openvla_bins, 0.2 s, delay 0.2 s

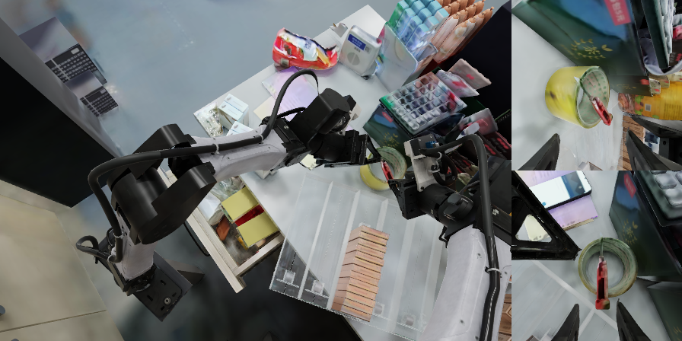R 297 21 670, -18 -32 93, 96 -28 9, 33. L 233 -25 707, 84 22 49, 51 -5 -86, 61. Camera 1218, 0 -32 -95

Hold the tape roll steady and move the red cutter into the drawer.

125 131 146 125 126 129 89 129 127 127 128 129 128 128
